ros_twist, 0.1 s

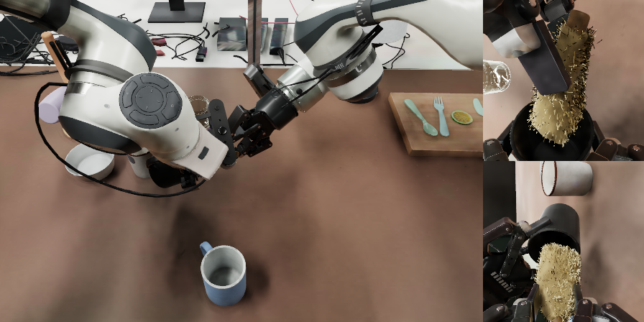R 460 59 151, -47 75 -47, 19 -43 -88, 40. L 468 138 113, 48 4 -87, -84 -27 -48, 81. Camera -10 -3 676, 65 4 -76, 4 -100 -1

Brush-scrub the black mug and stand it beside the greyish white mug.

right_twist: {linear: {x: -0.001, y: -0.104, z: 0.066}, angular: {x: 0.05, y: -0.05, z: 0.00}}
right_gripper: {position: 0.001}
left_twist: {linear: {x: 0.019, y: 0.004, z: -0.013}, angular: {x: -0.32, y: -0.33, z: 0.80}}
left_gripper: {position: 0.041}
